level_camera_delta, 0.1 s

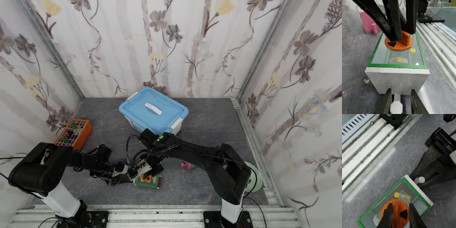R -118 702 222, -48 82 -32, -63 -7 77, 23. L -181 768 227, 93 34 -14, -14 -1 -99, 28. Camera 803, 0 77 63, 100 -1 0

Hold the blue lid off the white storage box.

R522459504502504493501 L481465507506500502501
